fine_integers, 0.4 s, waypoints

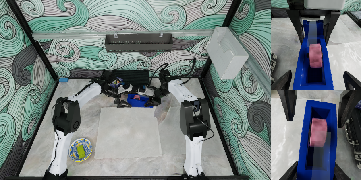R 422 -116 138, 6 66 -75, 100 -2 6, 56. L 427 -25 149, -13 -88 -46, -99 14 1, 92. Camera -131 -61 896, 65 1 -76, 0 -100 -1
42241,-11589,13763,-18232,-18223,-7571,5601,42671,-2474,14872,14262,-16286,8612,9222

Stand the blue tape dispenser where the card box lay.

41681,-10568,14803,-17409,-17703,-7952,1545,42753,-3321,13835,14507,-16091,8523,3121
